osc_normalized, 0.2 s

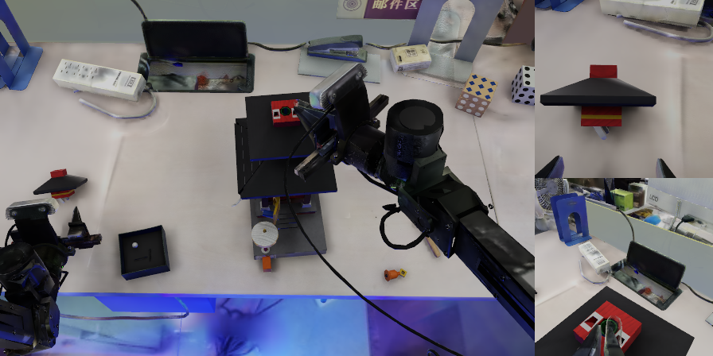R 414 -46 304, 69 69 -22, 70 -71 -1, 3. L 376 381 53, 93 12 -34, 13 -99 1, 57. Camera 0 -2 862, 48 1 -88, -1 -100 -1

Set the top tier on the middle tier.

[0.000, 0.000, 0.000, 0.000, 0.000, 0.000, 0.95, 0.018, 0.022, -0.018, 0.009, 0.011, 0.016, -0.31]
